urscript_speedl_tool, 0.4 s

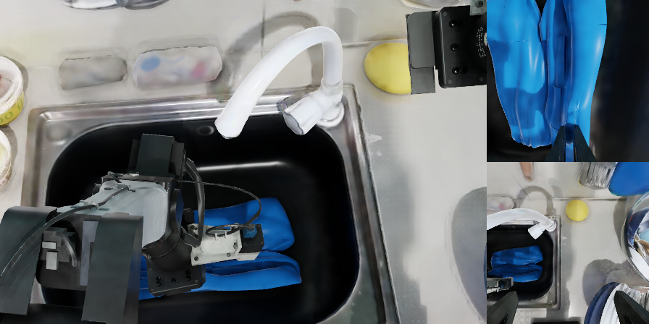R 208 511 369, -3 88 48, 100 -1 8, 92. L -73 860 270, 19 98 1, 14 -1 -99, 9. Camera 971, 0 89 45, 100 0 0

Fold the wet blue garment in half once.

speedl(in_tool([0.000, 0.000, 0.000, 0.00, 0.00, 0.00]), a=5) # right
rq_move(0) # right
speedl(in_tool([-0.003, -0.082, 0.019, 0.06, -0.01, 0.00]), a=5) # left
rq_move(255) # left
